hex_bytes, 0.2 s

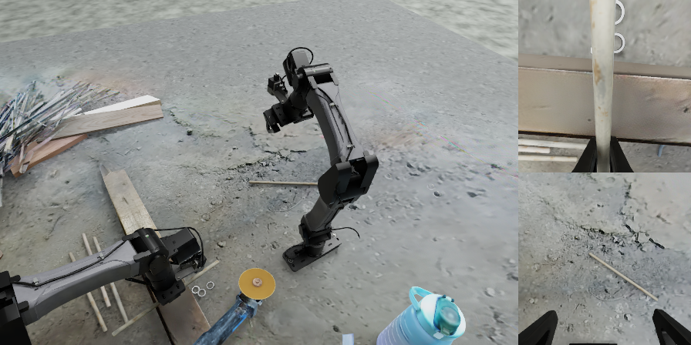R 70 556 704, -26 87 42, 85 0 53, 92. L -238 794 275, -4 100 -3, 64 0 -77, 13. Camera 902, 0 74 67, 100 0 0

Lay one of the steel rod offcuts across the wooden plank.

8008008008008008000008168268417ED7F3827FFF
